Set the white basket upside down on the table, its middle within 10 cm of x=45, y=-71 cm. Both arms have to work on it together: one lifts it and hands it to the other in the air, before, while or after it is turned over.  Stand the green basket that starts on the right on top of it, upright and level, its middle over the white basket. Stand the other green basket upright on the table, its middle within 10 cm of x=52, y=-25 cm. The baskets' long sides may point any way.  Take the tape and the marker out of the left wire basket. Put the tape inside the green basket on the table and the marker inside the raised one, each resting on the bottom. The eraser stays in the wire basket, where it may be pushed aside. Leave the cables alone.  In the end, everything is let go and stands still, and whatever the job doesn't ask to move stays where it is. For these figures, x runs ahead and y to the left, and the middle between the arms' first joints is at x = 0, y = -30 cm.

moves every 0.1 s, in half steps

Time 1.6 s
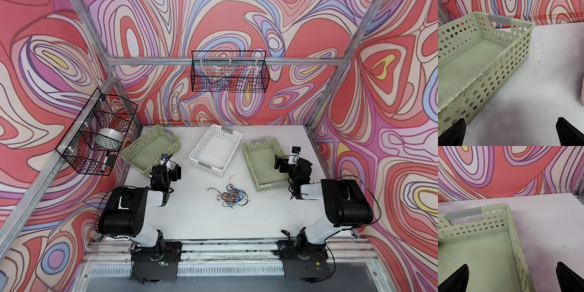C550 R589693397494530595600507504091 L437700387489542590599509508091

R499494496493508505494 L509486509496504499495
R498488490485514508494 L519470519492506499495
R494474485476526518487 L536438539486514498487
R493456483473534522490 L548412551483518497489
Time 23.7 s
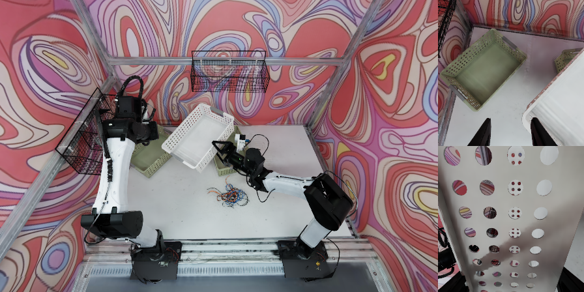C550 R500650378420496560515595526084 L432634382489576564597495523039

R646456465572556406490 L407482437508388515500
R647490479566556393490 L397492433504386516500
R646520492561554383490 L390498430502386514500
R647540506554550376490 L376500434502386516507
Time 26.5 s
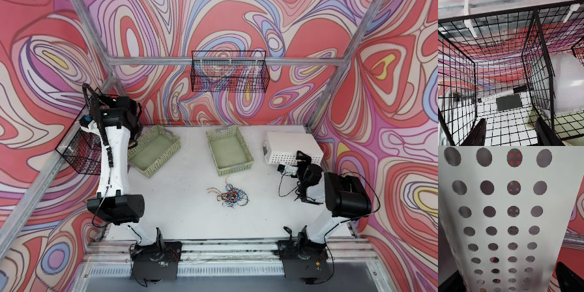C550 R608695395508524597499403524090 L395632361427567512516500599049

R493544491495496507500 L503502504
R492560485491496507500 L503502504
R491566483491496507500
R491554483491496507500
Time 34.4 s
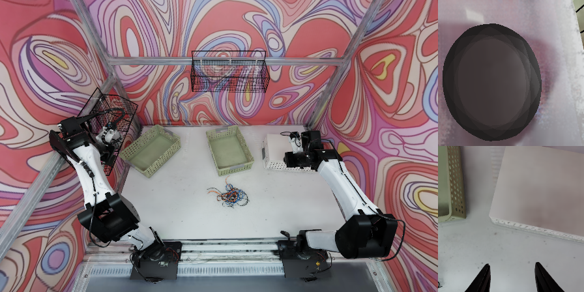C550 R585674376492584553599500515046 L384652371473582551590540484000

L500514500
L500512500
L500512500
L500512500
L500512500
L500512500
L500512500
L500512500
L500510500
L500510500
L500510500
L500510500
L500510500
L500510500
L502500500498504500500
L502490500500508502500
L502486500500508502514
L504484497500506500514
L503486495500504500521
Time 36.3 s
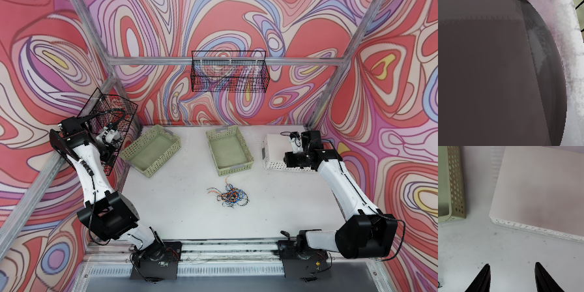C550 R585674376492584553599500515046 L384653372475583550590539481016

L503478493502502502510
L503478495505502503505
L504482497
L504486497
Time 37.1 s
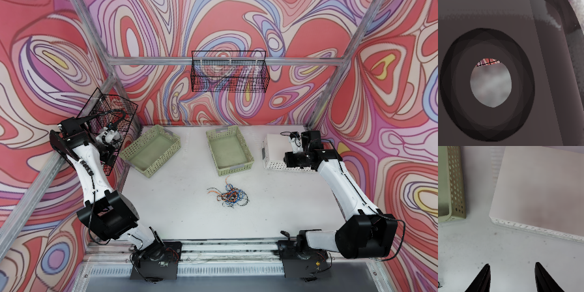C550 R585674376492584553599500515046 L383653372474582551589540480015

L505506493
L505508493
L505510493
L507510493
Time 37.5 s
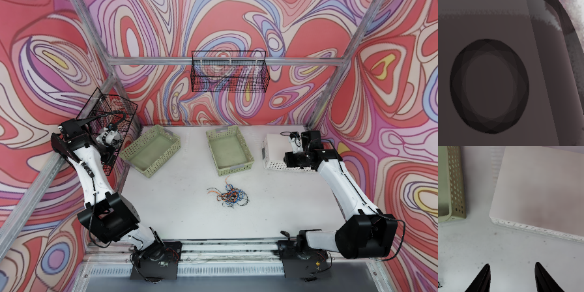C550 R585674376492584553599500515046 L383653372473580553589542481014

L507510493
L505510493
L507510493
L507510493
L507510493
L507510493
L507510493
L507510493
L507510493
L507510493
L507510493
L507510493
L507510493495500497494
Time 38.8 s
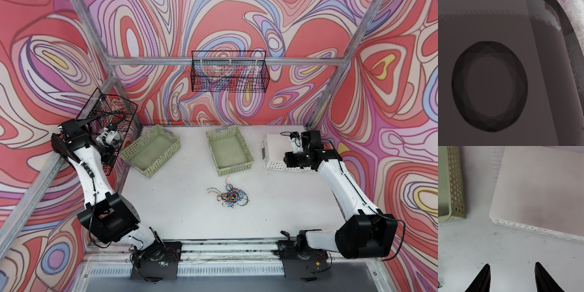C550 R585674376492584553599500515046 L383653372473580553589542481014

L507510493495500497494
L507512493495500497494
L507512491495500497495
L507510491495500497495
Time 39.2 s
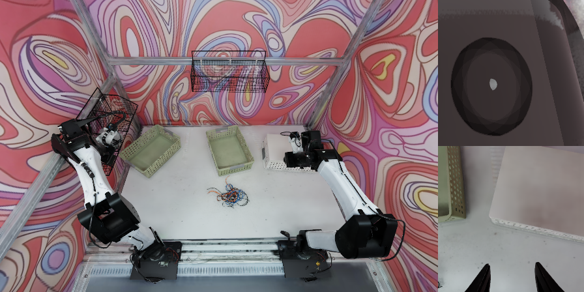C550 R585674376492584553599500515046 L382653372472580553589543482011

L507512491495500495500
L509512491495500495490
L510506488493500493490
L514502484491500493490
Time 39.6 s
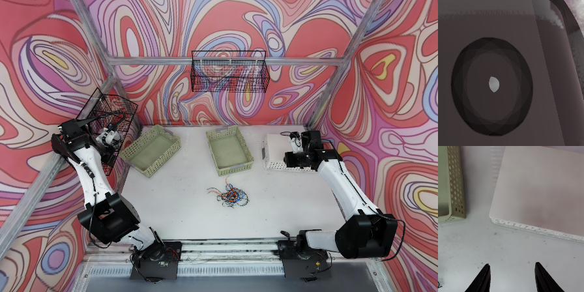C550 R585674376492584553599500515046 L382653372472580553589543482011

L522496482489506492490
L529492481488512490490
L531480479490518489490
L535470478492524489490
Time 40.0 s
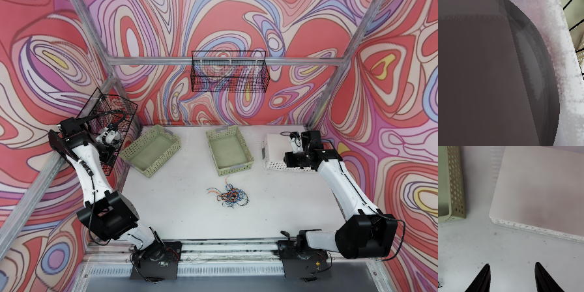C550 R585674376492584553599500515046 L385653371478584550589538475010

L529460481495526493490
L524448484499528496504
L522438488504528497500
L522430486508528499500
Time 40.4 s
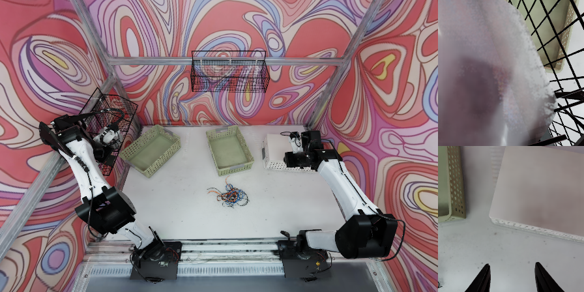C550 R585674376492584553599500515046 L387651370489587548587531463010

L517428489508524501490
L513430490510522502490
L503432493511516506504
L499432496514512510500
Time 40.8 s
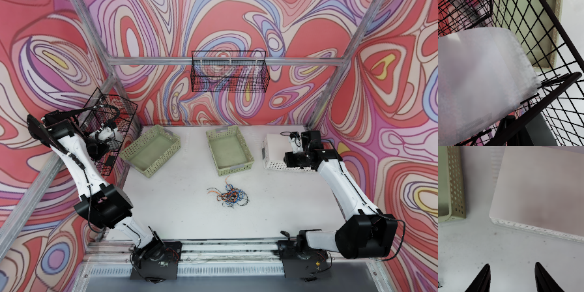C550 R585674376492584553599500515046 L387646369495587549584530455010

L498442500514508510500
L500450502513506508500
L502456502515504508500
L503456504515504508500
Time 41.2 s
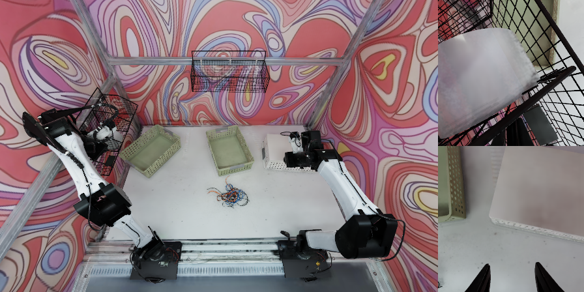C550 R585674376492584553599500515046 L387645369496587548583529453010

L501456504515502508500
L501456504516502510500
L501460504513502508500
L502468502511502506500
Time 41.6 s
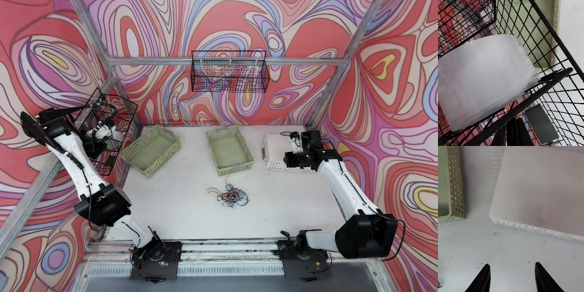C550 R585674376492584553599500515046 L387642370496586551583532453010

L502472502509500507500
L502480500507500505500
L500486500505500503500
L498492502
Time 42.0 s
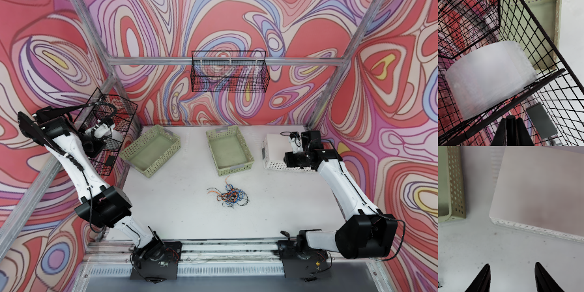C550 R585674376492584553599500515046 L387639369494584554582535454010

L498498502
hold
hold
hold
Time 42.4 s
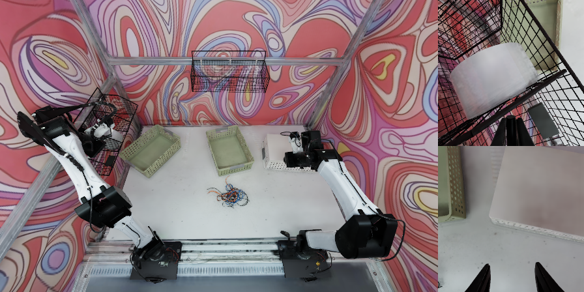C550 R585674376492584553599500515046 L387639370494584554582536454010

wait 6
L516490496502510498500
L531478491506520497500
L559464489509528495500
L579456488509530493500
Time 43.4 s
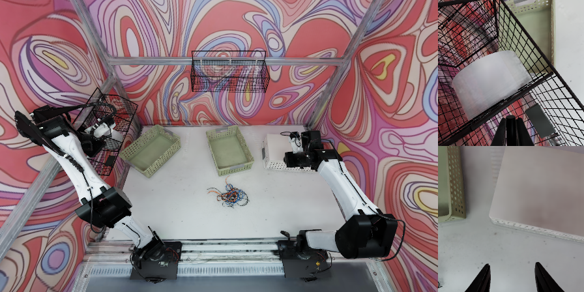C550 R585674376492584553599500515046 L390636369498582557578537450010

L606454494508524487500
L627454499505516483500
L646478516497502470500
L650500529487486455500
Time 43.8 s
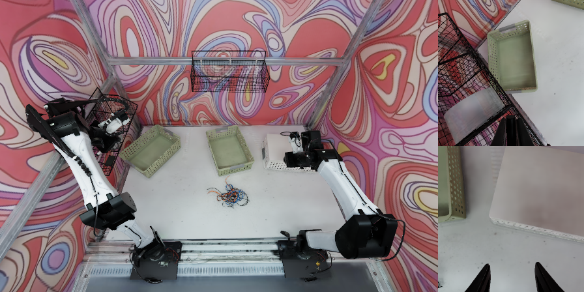C550 R585674376492584553599500515046 L410629372510579560575534443010

L647528548482470448500
L637550562479458445500
L626560570483456456500
L617550579491456467500
